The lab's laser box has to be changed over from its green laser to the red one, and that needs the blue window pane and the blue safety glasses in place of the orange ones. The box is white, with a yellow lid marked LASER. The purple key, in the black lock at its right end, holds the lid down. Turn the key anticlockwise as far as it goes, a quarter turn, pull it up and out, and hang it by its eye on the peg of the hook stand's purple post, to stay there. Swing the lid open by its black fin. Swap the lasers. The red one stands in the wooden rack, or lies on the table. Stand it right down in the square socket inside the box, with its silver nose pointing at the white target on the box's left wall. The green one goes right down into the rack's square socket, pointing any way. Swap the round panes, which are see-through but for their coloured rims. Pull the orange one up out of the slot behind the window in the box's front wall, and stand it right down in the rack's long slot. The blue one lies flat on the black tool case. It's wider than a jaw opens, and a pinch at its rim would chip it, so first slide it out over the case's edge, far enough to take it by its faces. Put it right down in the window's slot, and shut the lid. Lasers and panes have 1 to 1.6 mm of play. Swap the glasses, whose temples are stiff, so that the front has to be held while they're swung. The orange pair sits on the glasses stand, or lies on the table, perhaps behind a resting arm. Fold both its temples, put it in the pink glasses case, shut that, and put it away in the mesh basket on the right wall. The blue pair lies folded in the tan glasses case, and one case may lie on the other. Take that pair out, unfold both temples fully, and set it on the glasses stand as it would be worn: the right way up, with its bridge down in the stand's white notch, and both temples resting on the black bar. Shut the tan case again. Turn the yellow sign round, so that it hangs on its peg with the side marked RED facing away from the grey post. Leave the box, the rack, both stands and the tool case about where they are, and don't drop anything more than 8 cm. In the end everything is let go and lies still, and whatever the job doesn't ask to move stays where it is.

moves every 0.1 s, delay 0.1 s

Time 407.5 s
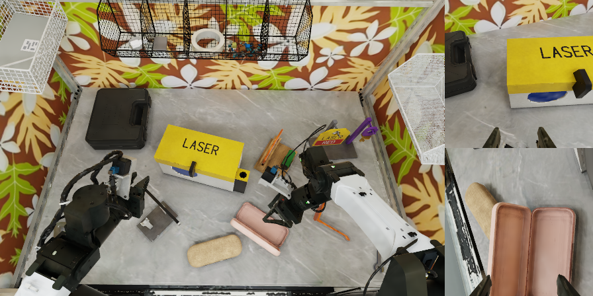C563 R540687293439578485549552570058 L451662312530548582594498467033

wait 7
R505501502500505499500
R509501503500509497500
R516503504500516495495
R521507501498521493495
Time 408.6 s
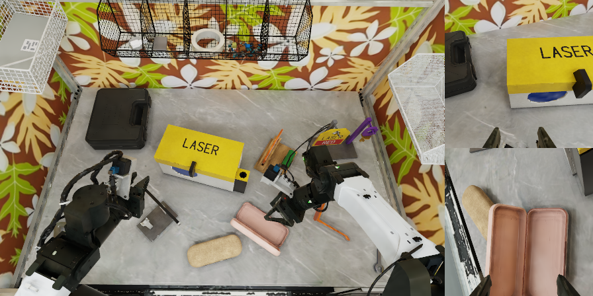C563 R543685295440579492554548569056 L451662312530548582594498467033

R524510501496525491494
R525510503496527491495
R525510505496528491494
R525511505496528491495
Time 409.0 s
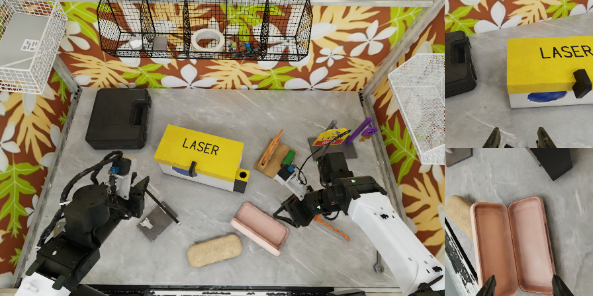C563 R550685293446584506573544553048 L451662312530548582594498467033

R526511506496528491494
R526511506496529491495
R527512506496529490494
R527511505497529490500
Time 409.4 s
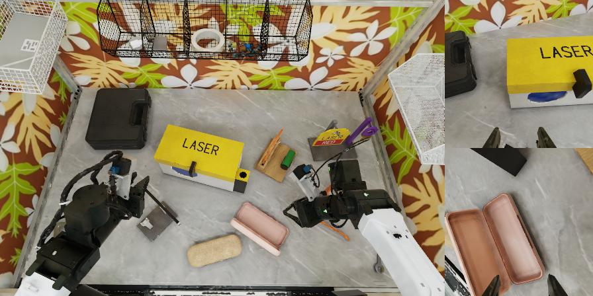C563 R557685292455588516586538534042 L451662312530548582594498467033

R528511506497529491500
R529511506497530491500
R529511507497530491495
R529512506498529490495
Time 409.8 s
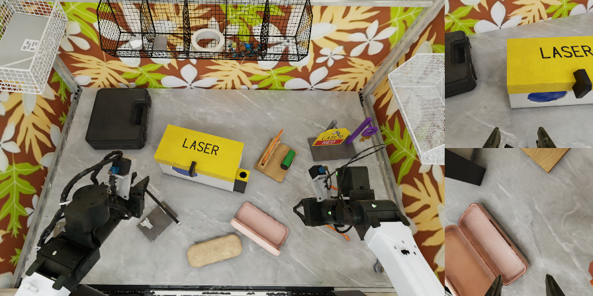C563 R563685291468591525595531509038 L451662312530548582594498467033

R530511506498530490500
R530511506499530490500
R531510507499530490500
R531510506499530490500
